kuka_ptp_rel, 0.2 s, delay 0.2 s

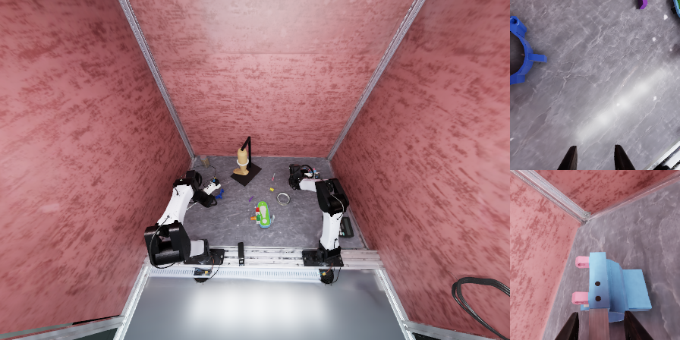R joints 15 119 69 8 56 85, 497 -321 92, 61 -70 -37, -69 -24 -69, 35. L joints 10 76 60 -67 23 41, 243 281 142, 17 -36 -92, -56 -80 21, 29. Camera -130 52 873, 64 0 -77, 1 -100 1

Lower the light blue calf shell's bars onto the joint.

R: PTP_REL {A1 0.05, A2 0.29, A3 0.05, A4 0.31, A5 0.10, A6 -0.12}
R: GRIP(35.4)
L: GRIP(29.7)
